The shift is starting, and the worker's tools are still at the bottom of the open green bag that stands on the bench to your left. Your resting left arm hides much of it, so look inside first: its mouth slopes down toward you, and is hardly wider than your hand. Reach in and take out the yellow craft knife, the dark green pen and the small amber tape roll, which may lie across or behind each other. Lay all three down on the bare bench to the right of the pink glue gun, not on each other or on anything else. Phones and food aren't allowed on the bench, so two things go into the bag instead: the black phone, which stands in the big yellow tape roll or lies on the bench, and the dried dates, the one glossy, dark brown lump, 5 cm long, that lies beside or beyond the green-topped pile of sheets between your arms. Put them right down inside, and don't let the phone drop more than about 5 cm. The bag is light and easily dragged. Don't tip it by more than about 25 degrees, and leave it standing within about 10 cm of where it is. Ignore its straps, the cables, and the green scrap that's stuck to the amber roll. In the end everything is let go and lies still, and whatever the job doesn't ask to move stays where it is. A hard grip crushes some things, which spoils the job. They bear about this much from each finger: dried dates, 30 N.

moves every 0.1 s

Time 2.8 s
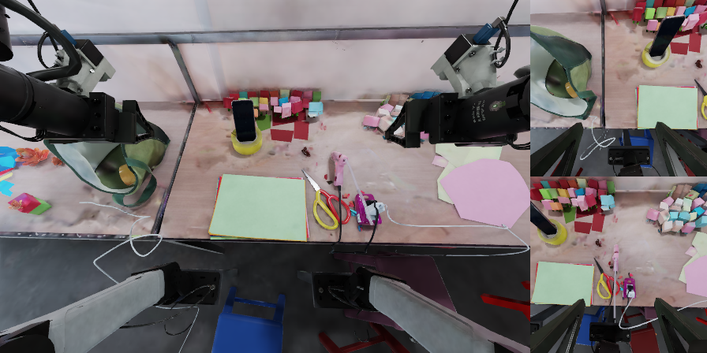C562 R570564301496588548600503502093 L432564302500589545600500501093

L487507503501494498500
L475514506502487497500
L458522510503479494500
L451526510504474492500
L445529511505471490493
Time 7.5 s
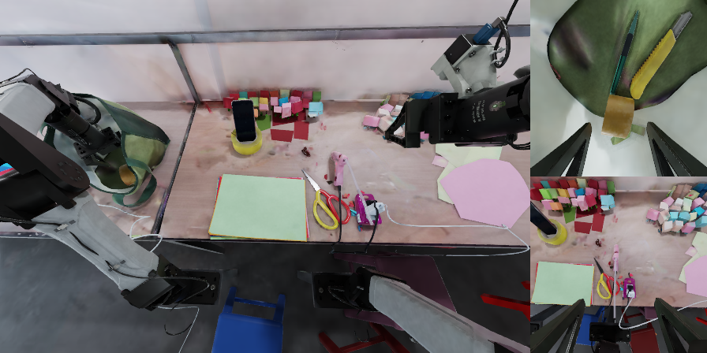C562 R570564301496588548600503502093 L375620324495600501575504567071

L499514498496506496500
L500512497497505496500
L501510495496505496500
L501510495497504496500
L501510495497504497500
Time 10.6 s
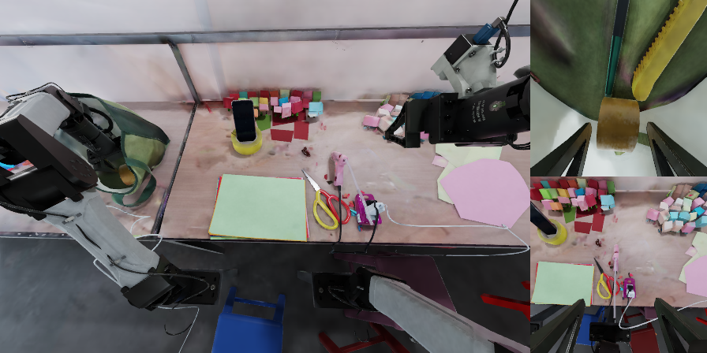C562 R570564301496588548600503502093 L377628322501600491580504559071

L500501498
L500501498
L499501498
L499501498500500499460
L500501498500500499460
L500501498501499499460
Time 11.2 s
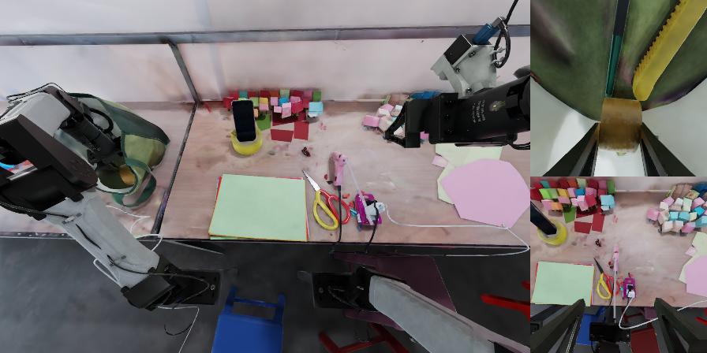C562 R570564301496588548600503502093 L377628322501600491581504559049

L499501498500499499460
L500501498500499499460
L499501498500499499460
L499501498
hold
R489503506500500507500 L497489501502499501490
R478506511499501515500 L495478504504499502490
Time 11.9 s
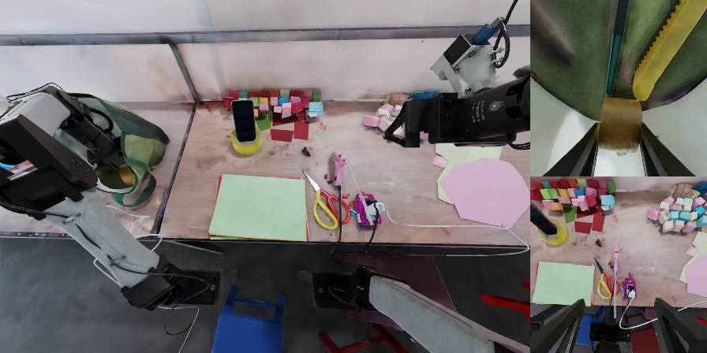C562 R570564301495588547600505501093 L377628322501600491581504559048

R463511519499502526500 L495469504506499503490
R450513525499502534500 L495461503508499505490
R440515527497502540500 L497456498509499505490
R435515527495502543500 L499448495511499506490
R432514526493502546500 L501440491514498506490
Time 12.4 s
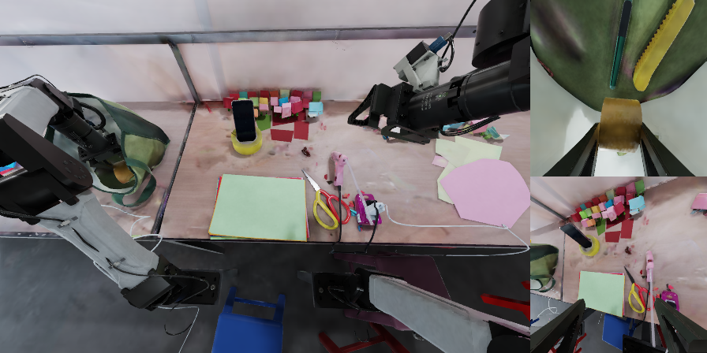C562 R553571314463579549590543500093 L376621320499600494580504560048

R432512523491502547500 L503439489516498507490
R432510521488501547500 L505438487520498507490
R432509520486500547500 L507438486522498508490
R434510518483499546500 L513436482524497508490
R436511515480498545500 L517436481526497509490
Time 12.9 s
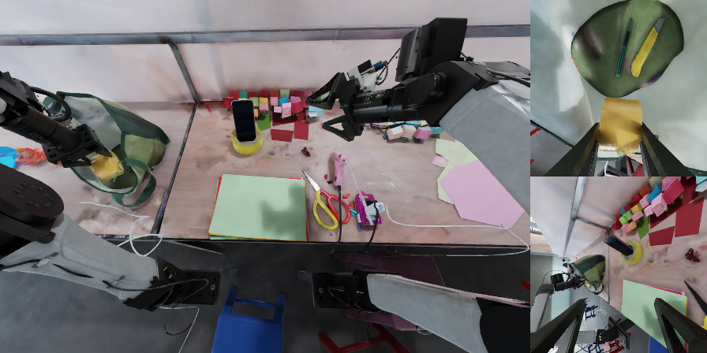C562 R528576329427549548556583499093 L378602313489598516578498563048

R440511513477497543500 L527440481529497507490
R443511510474496540500 L534444482532497506490
R450512507472495536500 L544453490534498501490
R455513505471494532500 L551460497535500497490
R465514502473494525500 L557470509533503491490
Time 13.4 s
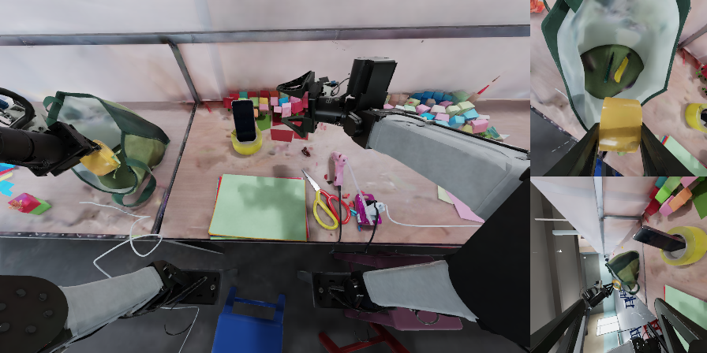C562 R509579338410518540516598493093 L389587307479584550577482562048

R472514500474495519500 L563477517532506486490
R482510497480496512500 L568482526529510480490
R490507495486497507500 L572485529526513476490
R494505495491498504500 L575485528522516471490
R495504495495498502500 L578485525519518468490
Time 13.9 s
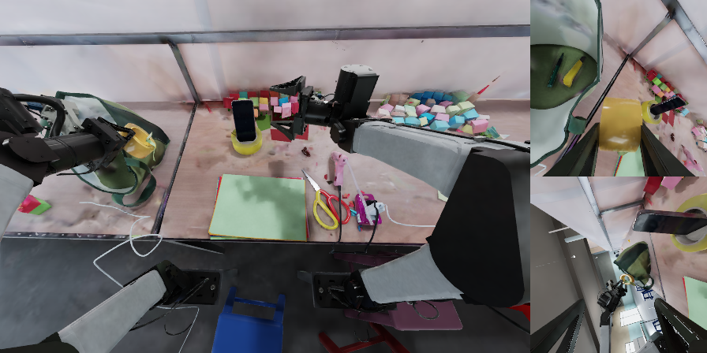C562 R503581339407510536500596473093 L413585318505563578574446539048

R495505495496498501500 L581487520514520465490
R496505495497497501500 L583490516510522462490
R495505495498497501500 L583489509506523461490
R495505495498497501500 L582489504502524460490
R496505496 L581487496498525460490
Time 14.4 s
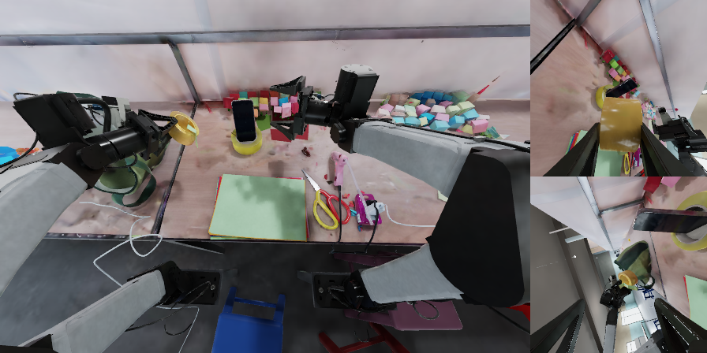C562 R503581339407510535500596473093 L441584327547542578552416514048

R496506496 L580485491494525460490
R496505496 L578485486490526462490
R496505496 L576485482486527463490
R496505496 L570486479483526466490
R496505496 L565488476481526469490
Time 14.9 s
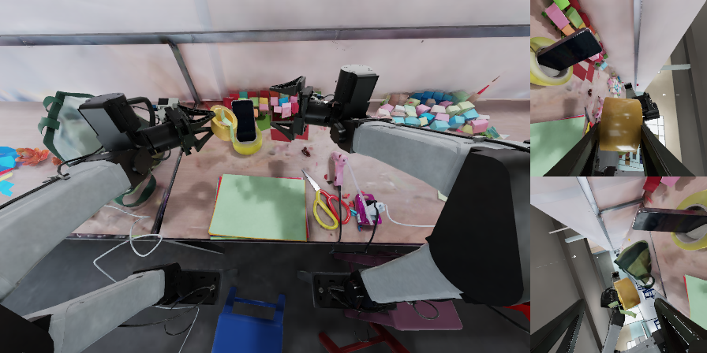C562 R503581339407510535500596472093 L469580326581518556516402508048

R496505496 L556490476479524474490
R496505496 L550492476478523478490
R496504497 L539492479481519483490
R497503497 L531493481483516487490
R498501499 L519495485487510492490
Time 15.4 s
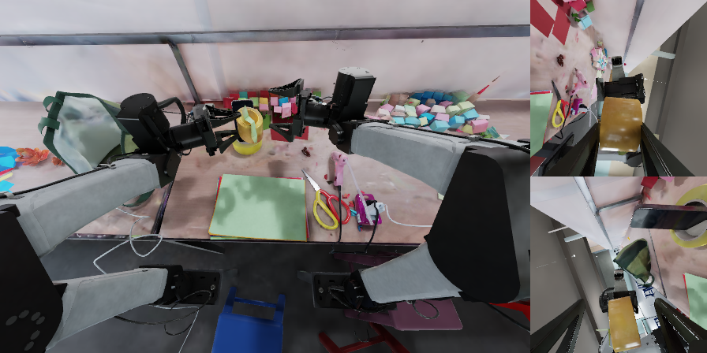C562 R502582338406510533500596471093 L485578322594505534497403525048

L511496488491507495490
L506495490496505497490
L505495491498504498490
L505496491499504499490
L505496491500504499490
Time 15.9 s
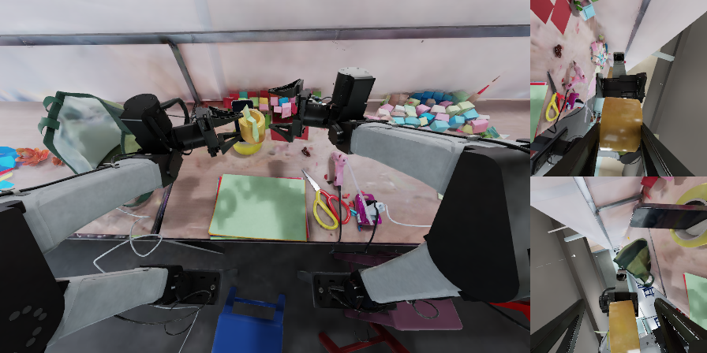C562 R502582338406510533500596471093 L486578321595505532494405531048

L505496491501504499490
L505496491501503499490
L505496492501503499490
L505495492501503499490
L505495492501503500490
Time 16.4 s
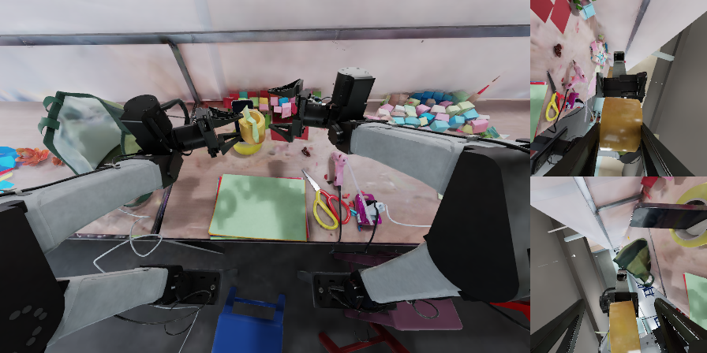C562 R502583338406510533500596471093 L486578321595504532494405531048

L505495492501503500490
L505495493501503500490
L505493493502503500490
L505493493502503500490
L505492493503503500490
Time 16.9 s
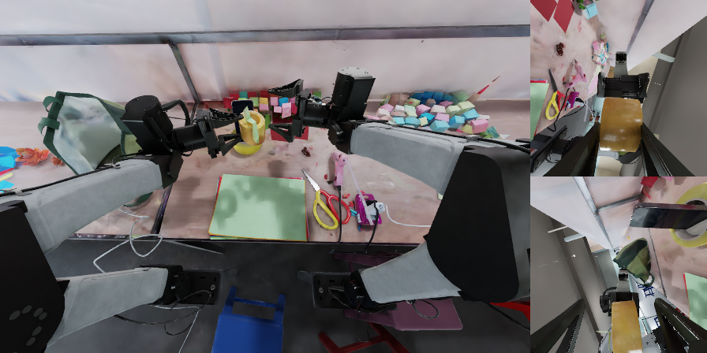C562 R502583338406510533500596471093 L486579321595505531494406533048

L505492493504503500490
L505492493503503500490
L505492493503503500490
L505492493503503500490
L505492493504503500490
L505491493504503500490
L505492493503503499490
L505492493503503499490
L505492493503503500490
L505494493501503500490
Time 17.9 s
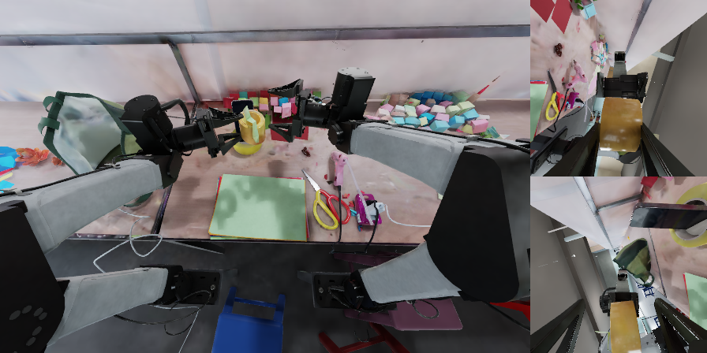C562 R502583338406510533500596471093 L486578321595505531494405532048

L505494493502503500490
L505492493503503500490
L505492493503503500490
R496499495500498500500 L503495496503502500490
R491498491500496500500 L500498500502500500490
R486498486500493501500 L501498500
R483497482500491501500 L501496499
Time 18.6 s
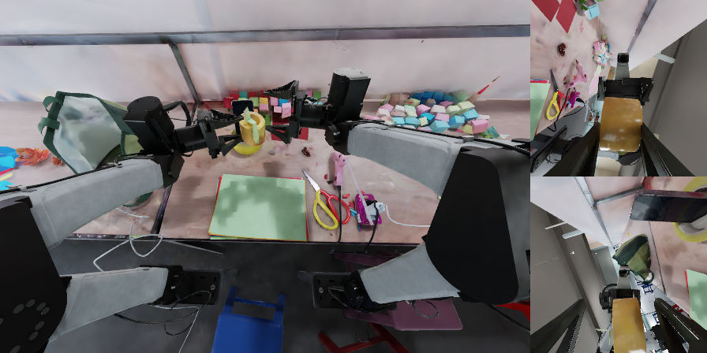C562 R498582335405509528501596471093 L486580321595506532494406534048

R484497481500490501500 L501493498503501500490
R486497482500491501500 L501493497503501500490
R490497486500493501500 L502492497504501500490
R492498488500494501500 L502492497504501500490
R493498489500495501500 L502492497503501500490
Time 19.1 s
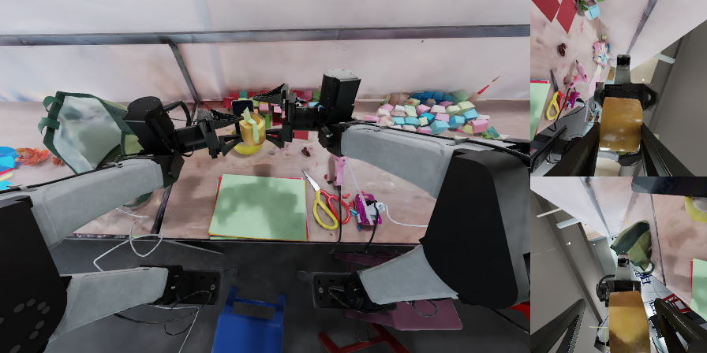C562 R493582330402508518502596471093 L486580321595506532494406534048

R494498490500495501500 L502492497503501500490
R494498491500496500500 L502492497504501500490
R495499491500496500500 L502492497504501500490
R495498491500496500500 L502492497504501500490
R495498492500496501500 L502492497503501500490
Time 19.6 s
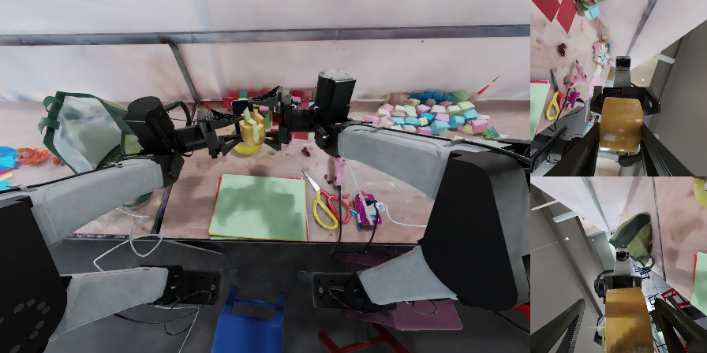C562 R490581327401507513503595470093 L486580321595506532494406534048

R497498495500497500460 L502492497503501500490
R499498497500499500460 L502492497504501500490
R500499498500500500460 L501492497504501500490
R500496499502500500460 L502493496503501500490
R500494499502500501460 L502494496502502500460
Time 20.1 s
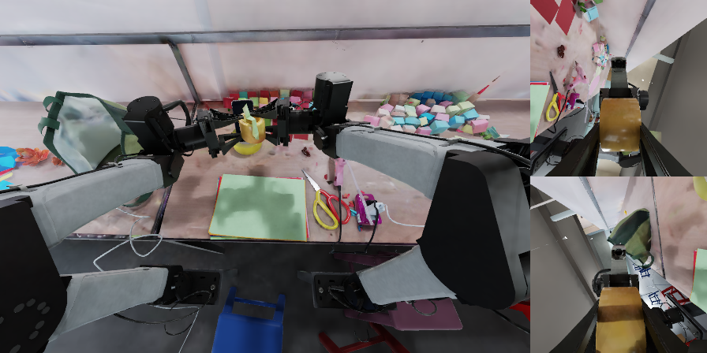C562 R489583326401508511504595469046 L486580322594505532494406533046

R500494499502500501460 L502494496502502500460
R500494499502500500460 L502494496502502500460
R500494499 L502494495
R500494499 L503494496
R500493499 L502494496
R500493499 L502494496
R500493500 L502493496
R500493499 L502493496
R500493499503500501490 L501493496503501500490
R500493500503500501490 L501493496503501500490
R500493499 L502493496503501500490
R500493499 L502493496
R500493499 L501493496
R500494499 L501493496
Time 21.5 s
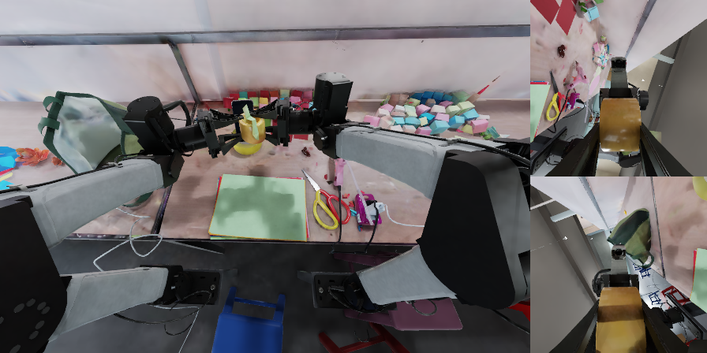C562 R489583326401508511504595468046 L486580322594506532494406533046

R500493499 L501493496
R500494499 L502493496
R500494499 L501493496
R500494499 L501494496
R500494499 L501494496
R500494499 L501494496
R500494499 L501494496
R500495499 L501494496
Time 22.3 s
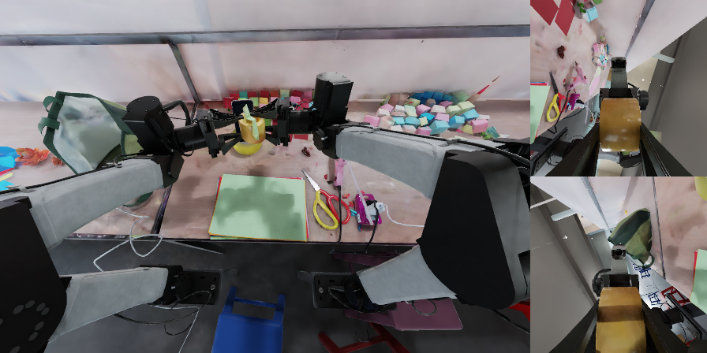C562 R489582326401507511503595470046 L486579322594505533494405532046

R500495499 L501495496
R501496500 L501495497
R501496500 L501496497
R501496499 L501496497
R501496499 L501496497
R501496500 L501496497500502499524
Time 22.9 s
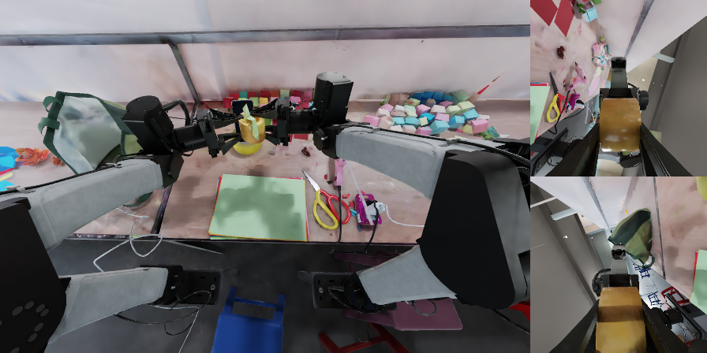C562 R489582326401507511503595470046 L486579322594505533494405532047

R501496500 L501496497500502499524
R501496499 L501496497500501499520
R501496499 L501497498
R501496499 L501497499
R501496499
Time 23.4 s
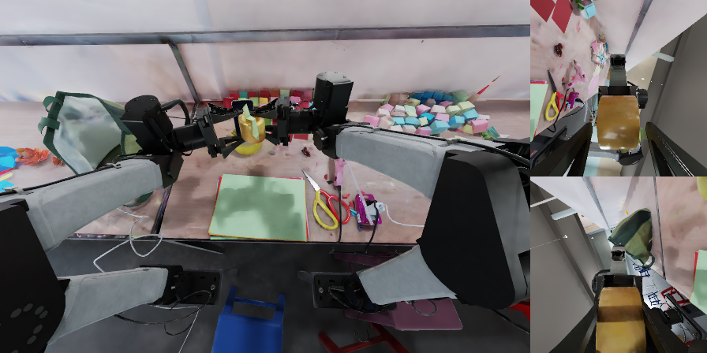C562 R489582326401507511503595470046 L486578321595505532494405532069

R509497500501501499490 L493499497
R517498501502502498490 L485499495
R533502505506505494490 L473499499504495503500
R548506511510508491490 L462501504506490506500
R561508518517510487490 L455501512512485511500
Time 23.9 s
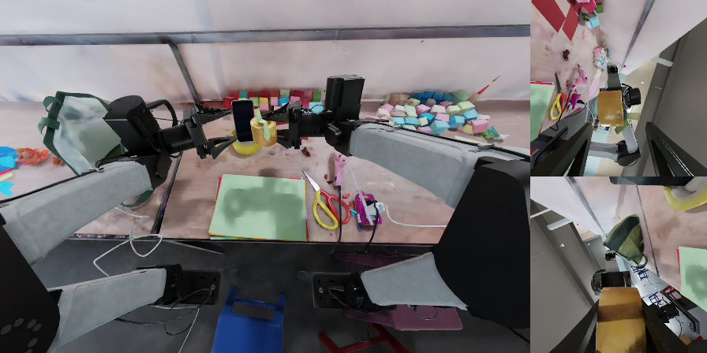C562 R499586325402516516509592463046 L477579321592507538494406533069

R566506522524511483490 L451499517517482515500
R569505526529511478490 L446497524521478522500
R572507528530510474490 L441493530524474527500
R574510529528509470490 L436491529525473533500
R576514529525508467490 L432493525523473536500
